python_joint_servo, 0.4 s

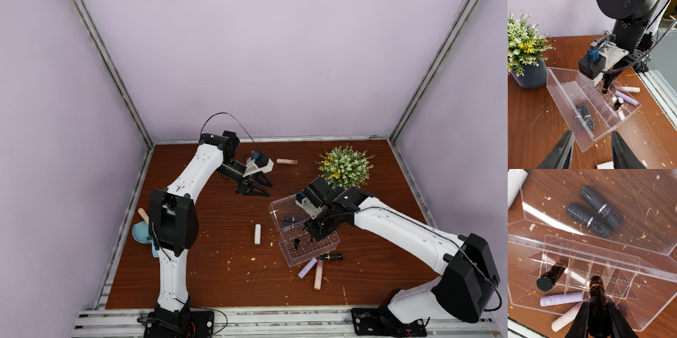R joints 41 84 67 -58 1 5, 239 -112 109, 19 15 -97, 57 -82 -1, 18. L joints -19 120 112 -82 63 84, 332 34 211, -28 -84 -45, -96 28 9, 37. Camera -115 67 868, 63 1 -78, -1 -100 -2
right.servo_j([0.724, 1.470, 1.164, -1.009, 0.009, 0.079])
right.gripper.move(0.018)
left.servo_j([-0.324, 2.091, 1.947, -1.429, 1.100, 1.471])
left.gripper.move(0.037)

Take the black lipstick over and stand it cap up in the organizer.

right.servo_j([0.721, 1.479, 1.109, -0.940, 0.007, 0.076])
right.gripper.move(0.000)
left.gripper.move(0.038)
